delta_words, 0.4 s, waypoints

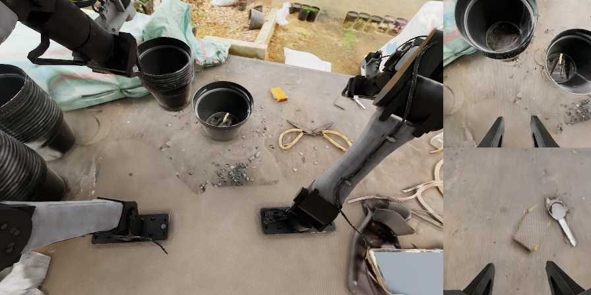R 502 471 534, 6 83 55, 99 1 -12, 61. L -193 254 358, 12 83 54, 98 0 -22, 30. Camera 555, 1 85 52, 100 -1 0

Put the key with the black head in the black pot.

R right 80 down 15 away 10 tipaway 9 ccw 6 open 1 L right 0 close 1
